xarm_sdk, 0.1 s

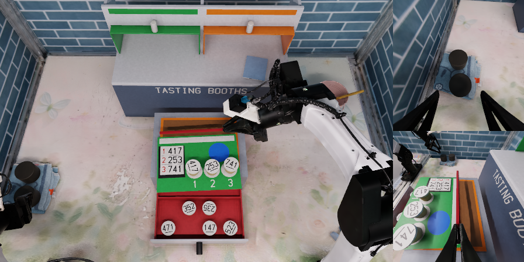R 359 -76 181, -2 84 -54, 100 5 4, 7. L 192 466 102, 70 12 -71, 16 -99 0, 73. Camera 2 -4 867, 45 1 -89, 1 -100 -1
right.set_servo_cartesian([359.0, -75.5, 181.2, 176.3, -57.4, 95.9])
right.set_gripper_position(62)
left.set_servo_cartesian([191.9, 466.3, 102.3, -179.9, -45.1, 9.3])
left.set_gripper_position(663)

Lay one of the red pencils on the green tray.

right.set_servo_cartesian([356.2, -74.5, 182.1, 179.3, -58.0, 93.4])
right.set_gripper_position(0)
left.set_servo_cartesian([191.7, 466.3, 102.2, -179.9, -45.1, 9.3])
left.set_gripper_position(667)
